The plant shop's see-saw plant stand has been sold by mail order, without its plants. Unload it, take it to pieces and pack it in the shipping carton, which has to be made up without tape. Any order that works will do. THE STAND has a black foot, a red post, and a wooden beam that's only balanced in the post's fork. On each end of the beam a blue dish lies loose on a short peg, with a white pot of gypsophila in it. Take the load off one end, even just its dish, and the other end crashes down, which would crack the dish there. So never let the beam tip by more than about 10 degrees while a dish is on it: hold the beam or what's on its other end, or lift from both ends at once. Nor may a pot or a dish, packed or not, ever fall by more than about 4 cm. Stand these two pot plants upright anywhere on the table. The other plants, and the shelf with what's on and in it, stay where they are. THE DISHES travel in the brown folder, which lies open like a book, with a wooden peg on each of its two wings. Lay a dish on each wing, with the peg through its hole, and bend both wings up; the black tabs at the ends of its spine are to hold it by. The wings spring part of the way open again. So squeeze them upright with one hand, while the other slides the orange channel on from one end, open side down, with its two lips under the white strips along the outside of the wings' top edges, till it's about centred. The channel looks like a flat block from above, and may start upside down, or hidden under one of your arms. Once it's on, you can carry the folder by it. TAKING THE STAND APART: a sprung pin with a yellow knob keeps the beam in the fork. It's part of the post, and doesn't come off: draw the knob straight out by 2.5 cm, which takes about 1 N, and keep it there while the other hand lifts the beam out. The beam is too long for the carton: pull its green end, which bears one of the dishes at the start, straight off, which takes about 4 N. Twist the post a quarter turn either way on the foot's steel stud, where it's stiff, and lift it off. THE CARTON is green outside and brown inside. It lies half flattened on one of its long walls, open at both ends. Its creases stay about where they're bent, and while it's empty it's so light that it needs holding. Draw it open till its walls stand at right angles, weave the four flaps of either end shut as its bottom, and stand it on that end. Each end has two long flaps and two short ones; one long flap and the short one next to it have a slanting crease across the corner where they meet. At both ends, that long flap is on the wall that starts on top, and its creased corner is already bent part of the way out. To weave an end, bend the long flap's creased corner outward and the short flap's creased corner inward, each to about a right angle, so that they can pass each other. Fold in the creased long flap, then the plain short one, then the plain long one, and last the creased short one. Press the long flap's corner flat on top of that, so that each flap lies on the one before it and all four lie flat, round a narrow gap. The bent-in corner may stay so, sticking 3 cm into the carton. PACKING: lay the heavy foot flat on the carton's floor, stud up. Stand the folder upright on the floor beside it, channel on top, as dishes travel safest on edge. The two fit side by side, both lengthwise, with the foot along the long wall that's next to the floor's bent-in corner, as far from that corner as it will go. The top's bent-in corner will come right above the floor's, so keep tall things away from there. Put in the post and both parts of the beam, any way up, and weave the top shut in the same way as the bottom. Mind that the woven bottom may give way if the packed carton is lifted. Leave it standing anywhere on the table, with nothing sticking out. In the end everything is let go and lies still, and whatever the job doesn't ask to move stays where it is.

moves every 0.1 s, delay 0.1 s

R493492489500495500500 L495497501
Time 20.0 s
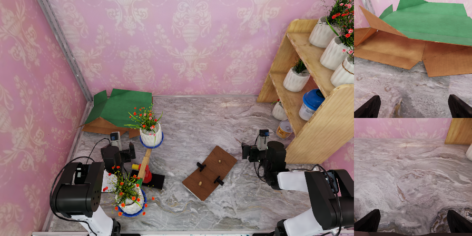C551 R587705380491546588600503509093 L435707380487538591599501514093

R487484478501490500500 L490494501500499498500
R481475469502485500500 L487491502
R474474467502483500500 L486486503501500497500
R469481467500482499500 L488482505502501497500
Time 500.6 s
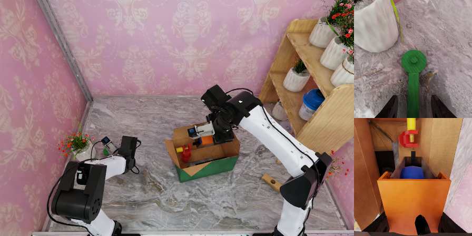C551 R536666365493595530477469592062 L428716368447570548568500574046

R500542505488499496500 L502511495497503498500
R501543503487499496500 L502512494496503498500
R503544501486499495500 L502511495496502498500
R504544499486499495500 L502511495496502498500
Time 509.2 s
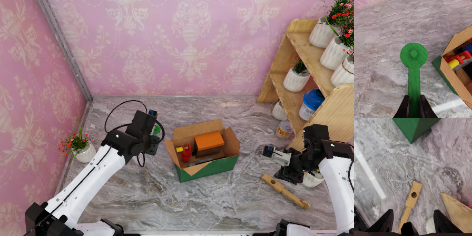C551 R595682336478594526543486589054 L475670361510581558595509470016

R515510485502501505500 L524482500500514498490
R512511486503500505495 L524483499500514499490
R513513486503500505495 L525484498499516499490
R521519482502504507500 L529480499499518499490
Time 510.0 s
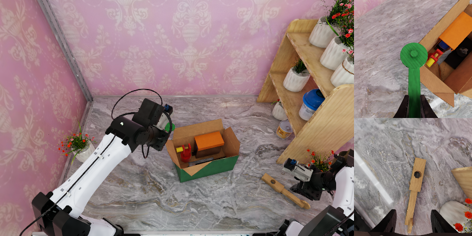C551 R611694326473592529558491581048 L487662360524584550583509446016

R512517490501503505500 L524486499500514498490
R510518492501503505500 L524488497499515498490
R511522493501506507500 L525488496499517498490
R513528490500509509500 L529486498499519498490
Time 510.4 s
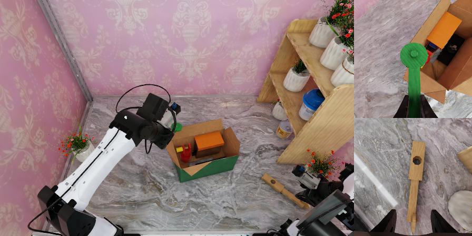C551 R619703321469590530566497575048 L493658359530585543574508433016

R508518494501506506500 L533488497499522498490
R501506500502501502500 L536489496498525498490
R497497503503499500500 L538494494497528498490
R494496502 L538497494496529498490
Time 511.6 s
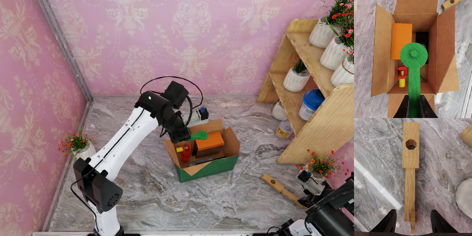C551 R623709320468589532571500570048 L512661358545588514526502404016

R492496500 L519501497499511496490
R493496499 L517500497499510496490
R495497499 L514498497499507496490
R496498499 L512496497499505496490
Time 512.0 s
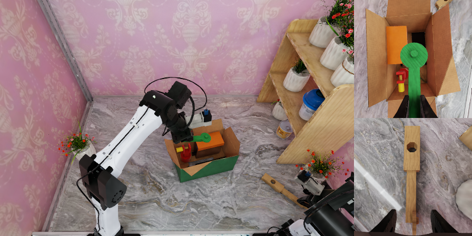C551 R622708320468589533571500570048 L514662358545589510519501402016

R496498499 L511496497499504496490
R497498499 L511496498499503496490
R497498499 L511497498499503496490
R497498499 L511497498499503496490
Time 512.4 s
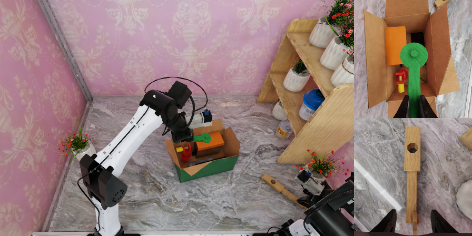C551 R622708320467589533571500570048 L514662358545589509519501402016

R497498499 L511496498499503496490
R497498499 L511497498499503496490
R498499500 L511496498499503496490
L511497498499503496490
L511497498499503496490
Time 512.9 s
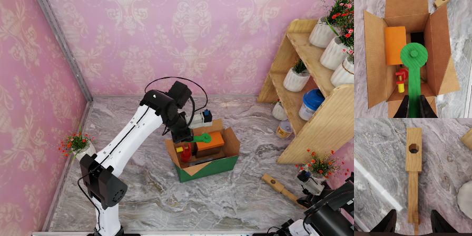C551 R621708320467588533571500570048 L514662358545589509518501402016

L511497499499503496490
L511497499499503496490
L511497499499503496490
L510496498499502496490
L510496498499502496490
L509497498500502496490
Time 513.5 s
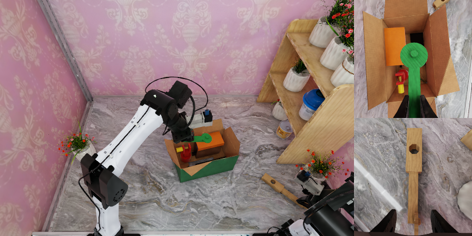C551 R621708320467588533571500571048 L514662358546588509518500402016

L508497499500502497490
L508497499500502497490
L507497499500502497490
L507497499500501497490
L507497500500501497490
L507497500500501497490
L507497500500501497490
L507497500500501497490
L507497499500501497490
L507498500
L506498501
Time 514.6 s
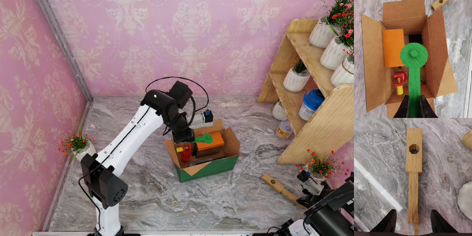C551 R621708320467588533571500571048 L515662357547588508516500401016

L504498501
L504499502
L504499502
L503499502
L503499502
L503499502
L503499502
L503499502
L503499501
L502499501
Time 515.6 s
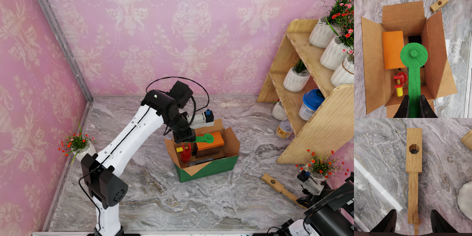C551 R621708320467588533571500571048 L516661357548587508516500401016

hold
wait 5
R497507503 L501510499499501503490
R494515506500501500500 L501520498498501506490
R493520508 L501529498498501510490
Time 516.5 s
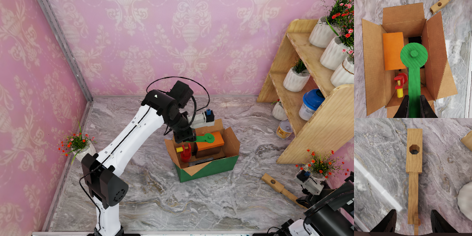C551 R620708320466588532570501571048 L517662357548587507515500401016

R495522508 L499535498497501512490
R500519509501503498500 L496539499497501514490
R501517509502503498500 L494540499498500514490
R501516509502503498500 L492539499498500515490
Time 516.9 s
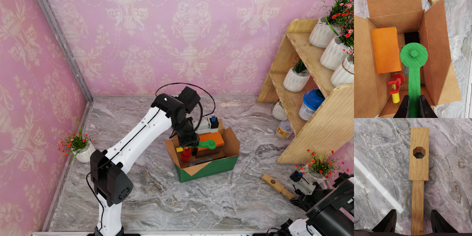C551 R617714322465588531570503571048 L519671356540591503513497401016

R501516509502503498500 L492538499498501514490
R502512507501502498500 L491537500497501514490
R503507505501502498500 L489539499496501514490
R504504504502502498500 L488539499496501514490
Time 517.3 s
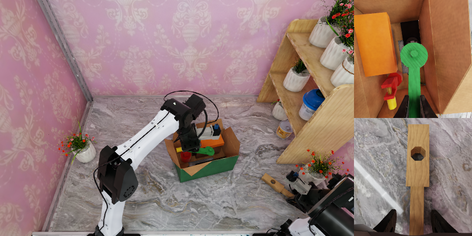C551 R616718324465588532571502571048 L519681356531595499512495401016

R503503502 L488539497496501514490
R502503501 L488535497497502512490
R502503501 L488532497497502511490
R502503501 L488528498498501510490
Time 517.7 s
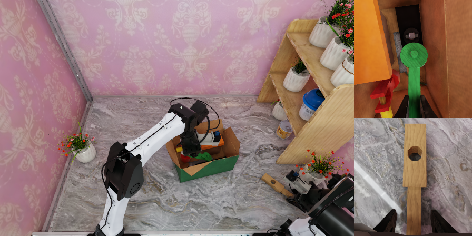C551 R617718324466588532571501570048 L519690355524597495512492401016

R501503501 L489526498498501509490
R501503500 L489526497498501508490
R501503500 L489526496498501508490
R501502500 L489521496498501507490
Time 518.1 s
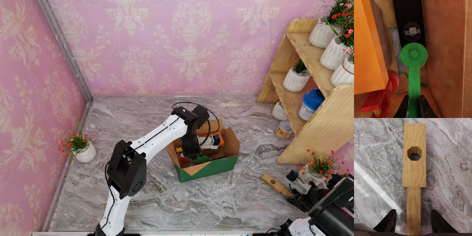C551 R617718324466588533571501570048 L518695355520598494512491401016

R502502501 L489520497498501507490
R502502501 L489519497498502507490
R502502501 L489519496498502507490
R502502501 L488517496498501507490
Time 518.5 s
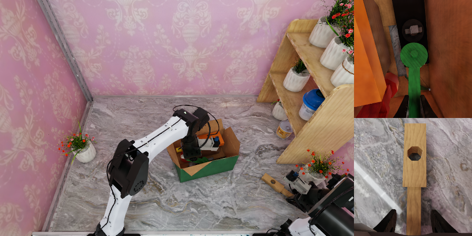C551 R617718324466588533571501570048 L518699356519598493512491401016

R502502501 L488516495498501507490
R501502500 L488516495498501507490
L488518495498501507490
L488519495498501507490
